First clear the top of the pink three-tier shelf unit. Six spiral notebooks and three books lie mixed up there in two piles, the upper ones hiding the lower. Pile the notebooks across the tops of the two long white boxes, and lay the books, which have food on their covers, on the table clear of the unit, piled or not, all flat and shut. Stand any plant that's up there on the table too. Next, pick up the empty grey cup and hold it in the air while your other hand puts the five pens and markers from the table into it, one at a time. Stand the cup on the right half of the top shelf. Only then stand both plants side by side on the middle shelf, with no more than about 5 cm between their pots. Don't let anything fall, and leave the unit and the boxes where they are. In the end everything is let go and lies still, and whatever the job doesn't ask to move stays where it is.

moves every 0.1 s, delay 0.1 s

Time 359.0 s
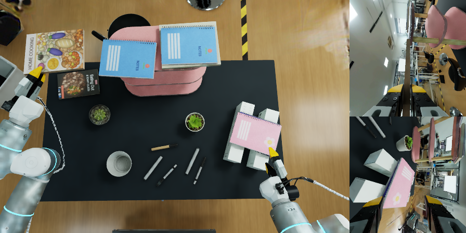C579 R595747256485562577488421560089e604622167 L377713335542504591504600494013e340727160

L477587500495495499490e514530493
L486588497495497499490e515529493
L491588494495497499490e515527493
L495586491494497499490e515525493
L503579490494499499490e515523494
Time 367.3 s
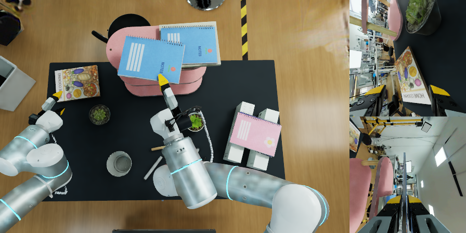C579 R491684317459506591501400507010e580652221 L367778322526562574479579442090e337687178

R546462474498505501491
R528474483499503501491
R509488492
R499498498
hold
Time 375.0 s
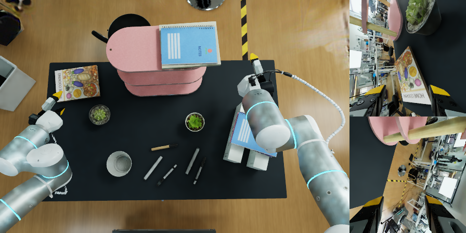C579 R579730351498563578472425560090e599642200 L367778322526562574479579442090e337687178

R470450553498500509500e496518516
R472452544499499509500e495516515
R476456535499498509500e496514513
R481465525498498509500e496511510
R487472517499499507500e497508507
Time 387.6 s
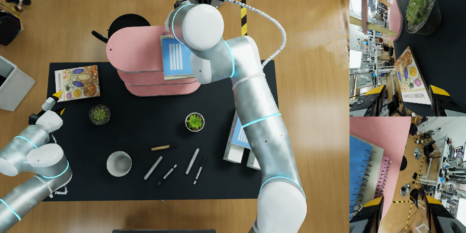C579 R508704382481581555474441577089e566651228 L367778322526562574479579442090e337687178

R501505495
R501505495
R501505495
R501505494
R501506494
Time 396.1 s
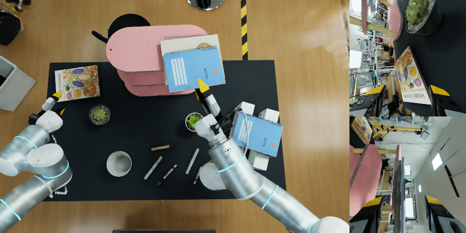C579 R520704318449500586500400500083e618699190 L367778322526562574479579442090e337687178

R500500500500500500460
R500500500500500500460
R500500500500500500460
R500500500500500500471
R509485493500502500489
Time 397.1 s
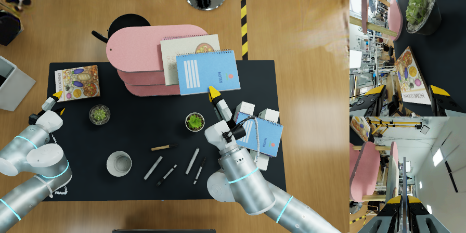C579 R532692310456503590500400503009e622678183 L367778322526562574479579442090e337687178

R530470472498504501491
R534469472499505501491
R532468471499505500491
R533469471498506500491e503465447
R520479482499504500491
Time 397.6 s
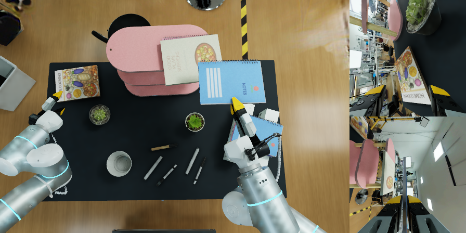C579 R548679297463507593501400507009e626660164 L367778322526562574479579442090e337687178

R504490492
R498498498
R498498499
R498498499
R499498499
R499498499
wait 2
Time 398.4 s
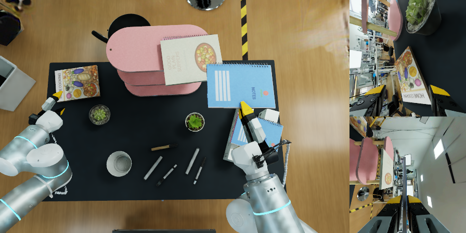C579 R551676293465507594501400508009e626657156 L367778322526562574479579442090e337687178

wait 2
R511507500500502501491e504511496
R538530497500507502491e510530489
R569565490498514503491e515554480
R588603480495519502491e516572473
R578630464492519502491e511583469
R544589474493511501491e504552480
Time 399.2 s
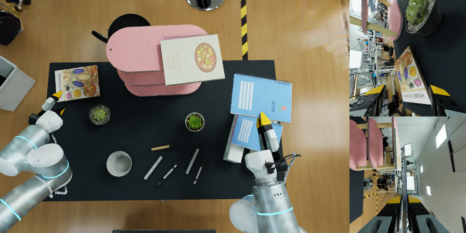C579 R576702287483507598505400508009e631677150 L367778322526562574479579442090e337687178

R526591466492508501491e499550479
R516598454492508500491e495560478
R509615447488508500491e492564477
R498572463493504500491e493540486
R497531484497501500491e496517494
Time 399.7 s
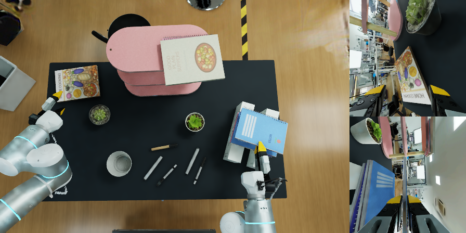C579 R586748268497520598508402520009e630705139 L367778322526562574479579442090e337687178

R502509496
R501502500
hold
hold
R501501503493500499540
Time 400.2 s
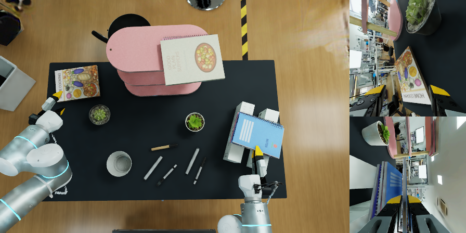C579 R586752265498522598508403522009e630707139 L367778322526562574479579442090e337687178

R500501506485499497540
R491495508483497498540
R487496508483496498540
R489497508483496497538
R490495509483497497524
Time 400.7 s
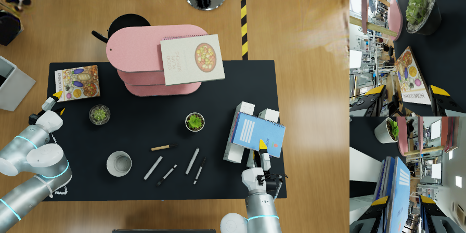C579 R588753268499546589503411546073e631684154 L367778322526562574479579442090e337687178

R491496500488497498509
R491495491494497499500
R497500484495500500500
R500500484495500500500
R499481482497500500500
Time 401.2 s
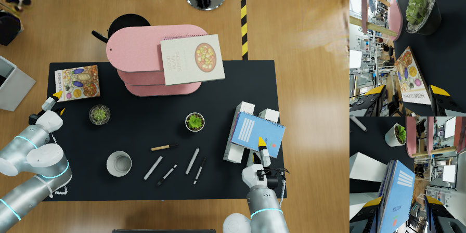C579 R586751266498560580499420560089e626660161 L367778322526562574479579442090e337687178

R501462478e486446469
R499470485e489460476
R501489494
hold
hold
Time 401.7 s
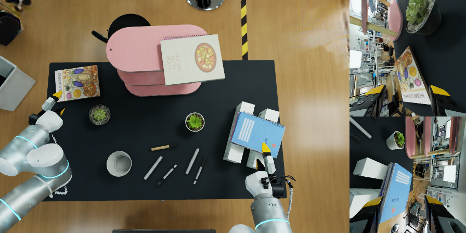C579 R586742260499561579499421561089e623646154 L367778322526562574479579442090e337687178

hold
L501500501e500499500
L505497503501501499500e500501500
L509495505502502499500e500503500
L517488509503502497500e500506501
L525482512504502496500e501508502
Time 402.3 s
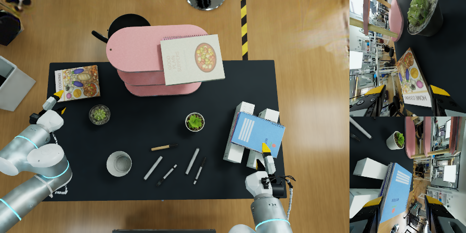C579 R586742260499561579499421561089e623646154 L369777323528560575479580444090e337688178

L533477514505503495500e501511502
L540474516506504494500e501514502
L544471516507505494500e502516502
L545469514507505494500e502517502
L546466513507505494500e502518502
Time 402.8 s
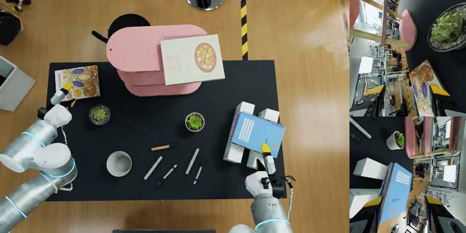C579 R586742260499561579499421561089e623646154 L386765330537550578483586453090e338694178

L549463512508506494500e503519503
L549464509508506494500e504521504
L555458506508507493500e505521504
L560456502508508493500e506522504
L557457498507507493500e506523504
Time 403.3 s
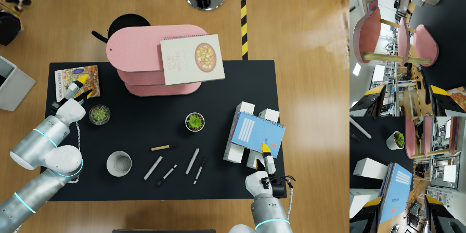C579 R586742260499561579499421561089e623646154 L412747333551535579488593466090e340704180

L555457495507506494500e507523505
L552458493507506495500e508523505
L552461490507507495500e509524505
L550462487507506496500e510524505
L551464483506506496500e511524505
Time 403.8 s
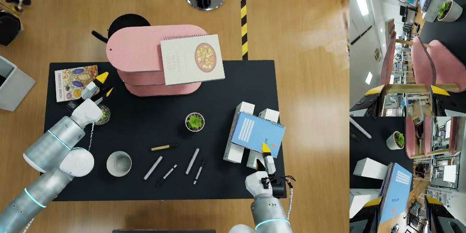C579 R586742260499561579499421561089e623646154 L439727329562521576494597478090e343715182

L547467484506505497500e512524506
L542471484506504497500e512524506
L539475484506503498500e513523506
L538480484504502498500e513522505
L535482486504501499500e514522506
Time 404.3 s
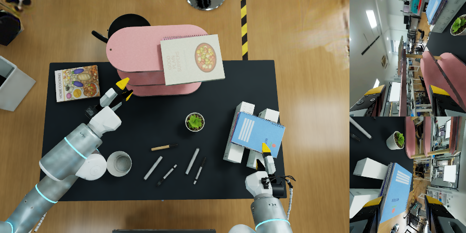C579 R586742260499561579499421561089e623646154 L462714319569511572497599488090e349727184

L529485490504500500500e514521505
L525488493504499500500e515520505
L521491496504497500500e515519505
L519493498503496500500e515518505
L515494501503496500500e515517505
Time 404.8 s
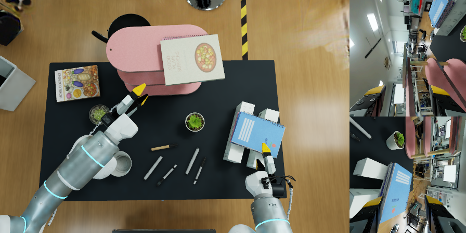C579 R586742260499561579499421561089e623646154 L476709314568507573497600493090e356737186

L511495504503495499500e514516505
L509498505502495499500e514515505
L507498507502495500500e514513504
L505498509502494499500e513512504
L503499510502494499500e512511504
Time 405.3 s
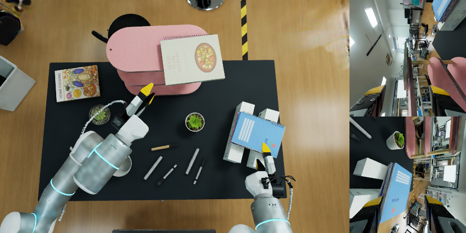C579 R586742260499561579499421561089e623646154 L482709315561504579497600497090e362744187

L501499511502494499500e511510504
L499499510501494499500e510509503
L498499510501495499500e509507503
L498497508501496498500e507506502
L499498507501497499500e506505502
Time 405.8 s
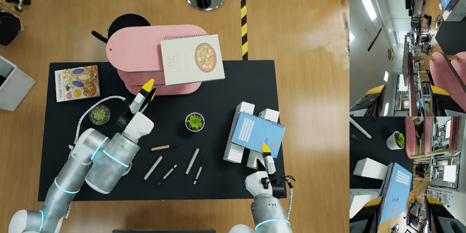C579 R586742260499561579499421561089e623646154 L482709320554501584499600499090e367748189

L498499506e505503502
L498500504500498499500e503502501
L499501503e501501501
hold
hold
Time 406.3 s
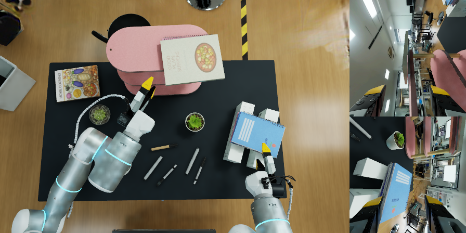C579 R586742260499561579499421561090e623646154 L482709321551500586500600500090e368750189

hold
hold
hold
L516502502e511505507
L549502506e535514522
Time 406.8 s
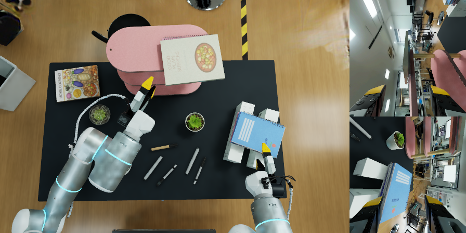C579 R586742260499561579499421561090e623646154 L482709322551500586500600500090e370750190

L575496509e555518534
L569488506e549511531
L538489501e525502518
L512497500
L502503501
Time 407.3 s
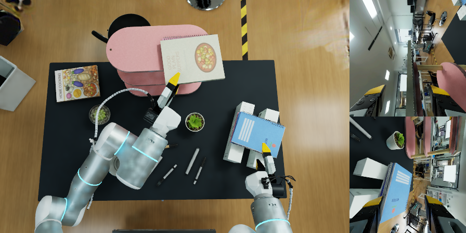C579 R586742260499561579499421561090e623646154 L505706324551499586501600500090e386755200

L500504501
L501503500
L501503500
L500503500
hold
hold
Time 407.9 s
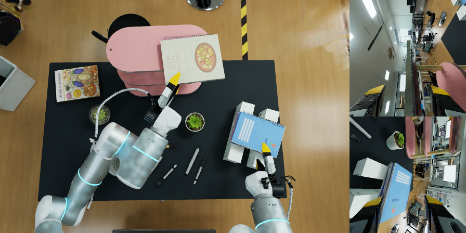C579 R586742260499561579499421561090e623646154 L505707325551500586500600500090e386755200

hold
hold
L500500500500500500460
L500500500500500500460
L500500500500500500460
L500499500500500500460e508509495
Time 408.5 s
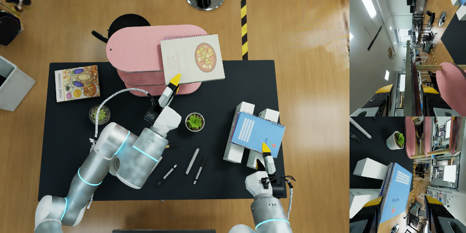C579 R586742260499561579499421561090e623646154 L505707325551500586500600500050e386755200

L500499500500500500460e510511494
L500501500499500499473
L484484501499500500489
L469467501499499500488
L453455502500498500488e483495493
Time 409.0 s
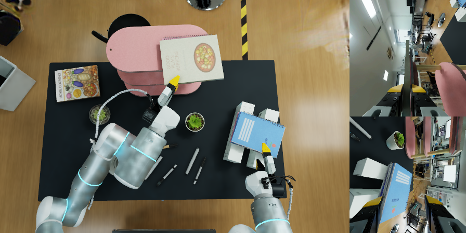C579 R586742260499561579499421561090e623646154 L502705325551502586500600498012e386756198

L447453500500498499490e482496490
L443455500500497498490
L442455500500497499490
L442455500500498499490
L442454500500498499490
